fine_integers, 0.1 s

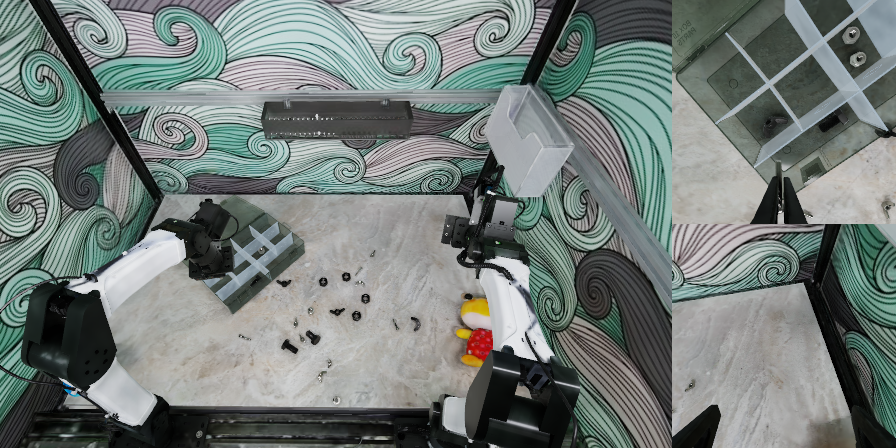R 400 -400 245, 76 -15 -64, -20 -98 0, 92. L 350 229 126, 26 6 -96, 19 -98 0, 4. Camera -109 -85 866, 64 1 -76, 1 -100 -1
39995,-39953,24471,27560,-2762,13013,9160,34960,22872,12575,-30681,-2965,-4184,362

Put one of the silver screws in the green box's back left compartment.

39995,-39951,24474,27562,-2762,13008,9160,37168,25177,13383,-31188,-347,-3294,0
